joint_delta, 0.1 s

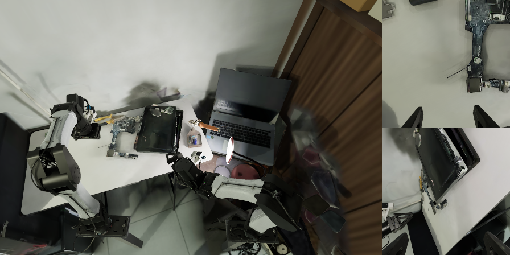R joints 62 86 41 12 18 100, 239 33 121, 64 57 -52, -38 -35 -86, 91. L joints 16 101 87 -66 -2 14, 348 415 135, 16 8 -98, 4 -100 -7, 60. Camera -143 -48 948, 57 1 -82, 3 -100 1

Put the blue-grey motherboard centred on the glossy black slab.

L468543531523502440499
